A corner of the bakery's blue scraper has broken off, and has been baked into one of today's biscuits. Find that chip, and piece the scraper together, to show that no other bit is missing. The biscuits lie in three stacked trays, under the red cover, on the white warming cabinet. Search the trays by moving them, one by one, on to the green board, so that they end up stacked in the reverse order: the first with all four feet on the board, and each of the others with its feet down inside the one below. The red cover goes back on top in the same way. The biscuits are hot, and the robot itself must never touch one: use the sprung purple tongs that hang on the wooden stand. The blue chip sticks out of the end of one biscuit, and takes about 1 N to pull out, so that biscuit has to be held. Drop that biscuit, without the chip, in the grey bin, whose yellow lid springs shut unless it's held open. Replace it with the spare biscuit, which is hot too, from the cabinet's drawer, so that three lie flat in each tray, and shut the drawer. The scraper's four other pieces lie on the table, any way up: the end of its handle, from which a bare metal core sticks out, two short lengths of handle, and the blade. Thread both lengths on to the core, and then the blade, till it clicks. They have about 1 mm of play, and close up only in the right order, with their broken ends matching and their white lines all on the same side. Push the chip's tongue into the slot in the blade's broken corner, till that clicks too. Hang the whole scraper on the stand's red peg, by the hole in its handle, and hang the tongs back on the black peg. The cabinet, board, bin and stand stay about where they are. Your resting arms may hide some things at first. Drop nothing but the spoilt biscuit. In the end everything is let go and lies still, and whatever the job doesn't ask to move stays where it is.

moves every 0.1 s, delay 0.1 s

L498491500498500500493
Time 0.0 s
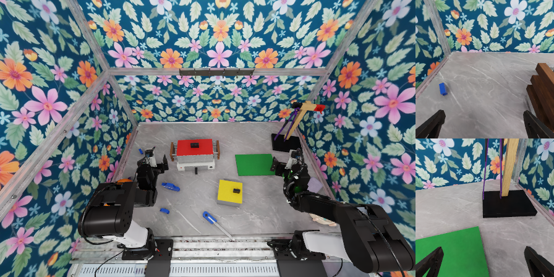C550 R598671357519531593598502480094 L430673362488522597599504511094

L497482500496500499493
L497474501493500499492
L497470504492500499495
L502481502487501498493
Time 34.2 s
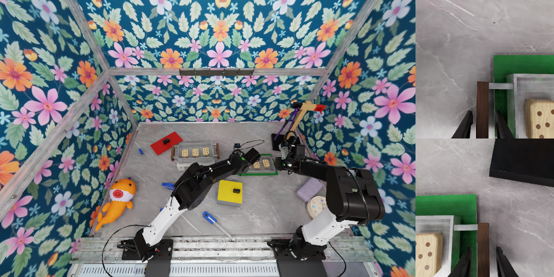C550 R601695366499582558600500501028 L539696363501582557600499501028

R497502500 L497499501
R498501500 L497499500
R498500500 L497499501
R498500500 L497499501
R498501500 L497499500
R498500500 L497499501
R498500500 L497499501
R498501500 L497499501
R498501500 L497499500
R498501500 L497499500
R498501500 L497499501
R498501500 L497499500
R498501500 L497499500
L497499501
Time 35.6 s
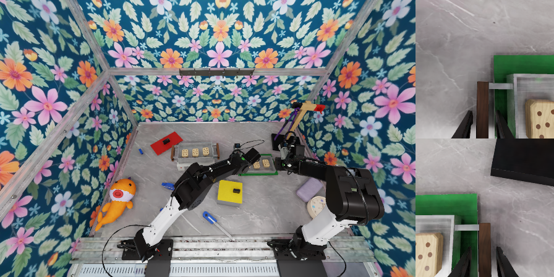C550 R601696366499582558600500501028 L539696363501582557600499501028

L497499501
L497499501
L497499500
R500489500 L497488500
R501478500 L497478500
R501468500 L497468500
R502455503 L497461500
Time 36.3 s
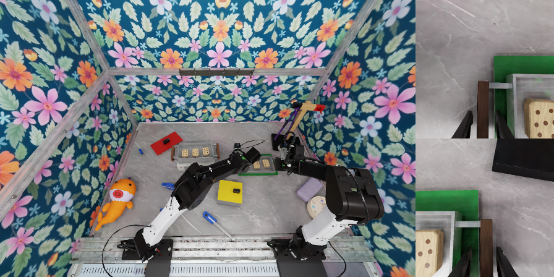C550 R600696365499583556600501502028 L539694363500582557600499501028

R500449505503500500505 L493457501501498501506
R498450502502500500505 L489453502501498502506
R489455498 L480448505
R480457496 L471443509501498501500
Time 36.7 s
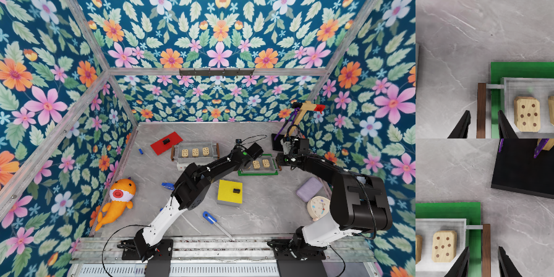C550 R600684367498582558600500502032 L539687364500583556600499502034

R471462496 L462446511500498501500
R469466496 L458447512
R471471496500504500500 L460453511
R471475496500505500500 L459463506499502500500
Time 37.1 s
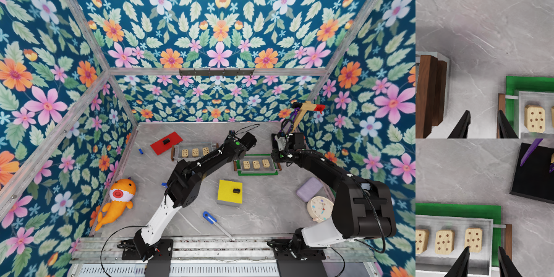C550 R588675367494582557600502508032 L528676370497583556600500506034

R471475498501506500500 L459471504498502500500
R470475499502506500500 L458475503498503500500
R470475501503506499500 L458474503500503499496
R470476501503506499500 L460472503501503498500
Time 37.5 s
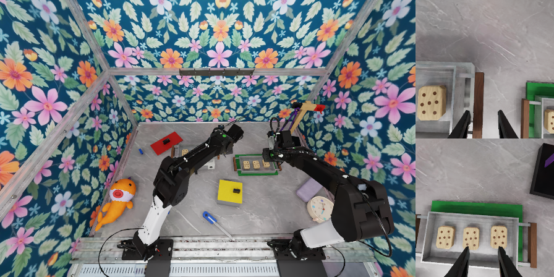C550 R575673365493583555600502509032 L514671373495584553600502507033

R470478502503507499500 L462471503502503498500
R470482502502507499495 L462472502503503497500
R470486502501507499495 L461476500503503498500
R470489502500507499500 L460478499503503498500
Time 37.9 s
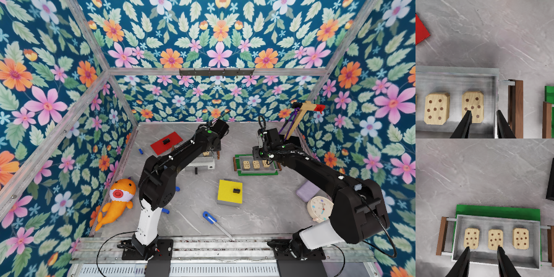C550 R562668365493582557599502510030 L499668374494585552600502508030

R469489502500507499500 L461478498503503497500
R468489503501507499500 L461480496504504497500
R468489503501507499500 L462481495504504497500
R468490503501507499500 L462483493504504498500
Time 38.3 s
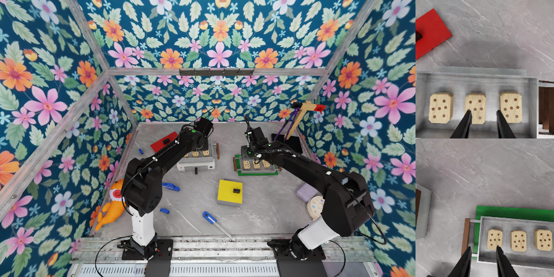C550 R548667365492583556599502510028 L484666373494586551600502508030

R468490504501507499500 L464484493505504498500
R468491504502506499500 L464486491505504498500
R467492504502506498500 L465489490506504498500
R468494505501506498500 L466490490506504498500
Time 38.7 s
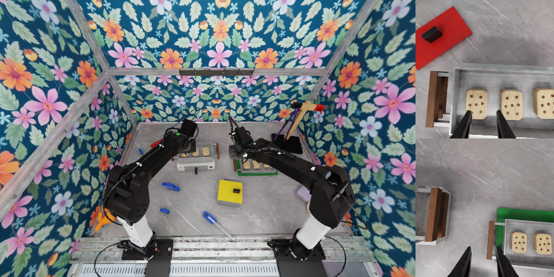C550 R533666365492583556599503510028 L469666370495586551600501508030

R470494506501506498500 L470491491506504498500
R482494505501506498500 L480489495506505498500
R489496505501506498500 L487491498506505499500
R492497506502506498500 L490494498506505499500
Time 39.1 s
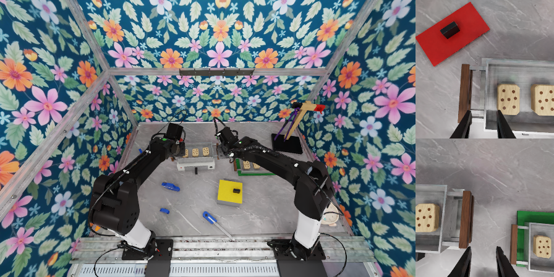C550 R521667366492583555599503510028 L458668366495585552600501508030

R491497508502506498500 L490495498506504499500
R491498507502505498500 L490494498506503499500
R494496506502505498500 L494490501506503499500
R497495506502504498500 L496489501506502499500
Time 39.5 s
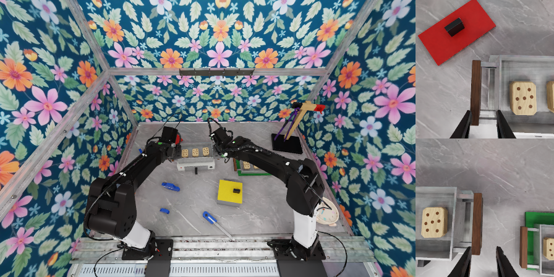C550 R516669367492583555600503509028 L454671365495585553600501507030

R498494506502504498500 L496489501505502499500
R498495506502504498500 L496491499505502499500
R498495506502504498500 L495491499505502499500
R499495505502504498500 L496490499505502499500
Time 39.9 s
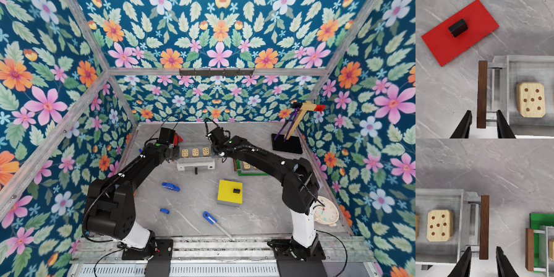C550 R514670368493583555600503509028 L451672365495584554600501507030

R502494505503504498500 L499488501505502498500
R504493504503504498500 L501487502505502498500
R505493504503504498500 L503487501505502499500
R505493504502504498500 L503487500504502499500
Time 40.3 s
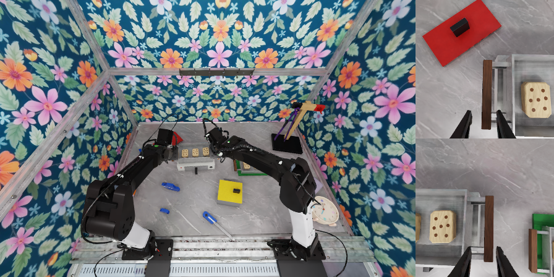C550 R512670368493583555600503509028 L450672365496584555600501506030

R505493504502504498500 L502488500504502499500
R505493504502504498500 L502488500504502499500
R505493504502504498500 L502487500504501499500
R505493504503504498500 L502488500504501499500
